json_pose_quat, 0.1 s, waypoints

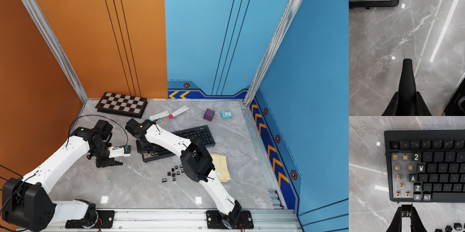R 308 77 79, 19 6 -98, 25 -97 -1, 14. L 217 233 127, 3 -10 -99, -97 -24 -1, 23. Camera -124 -59 885, 64 0 -77, 0 -100 0
{"right": {"position": [0.308, 0.077, 0.079], "rotation": [0.019, -0.987, -0.125, -0.097], "gripper": 0.014}, "left": {"position": [0.217, 0.233, 0.127], "rotation": [0.031, 0.785, -0.617, 0.044], "gripper": 0.023}}

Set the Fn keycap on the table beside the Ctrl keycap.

{"right": {"position": [0.299, 0.044, 0.081], "rotation": [0.016, -0.988, -0.125, -0.091], "gripper": 0.010}, "left": {"position": [0.217, 0.232, 0.127], "rotation": [0.034, 0.787, -0.614, 0.040], "gripper": 0.000}}
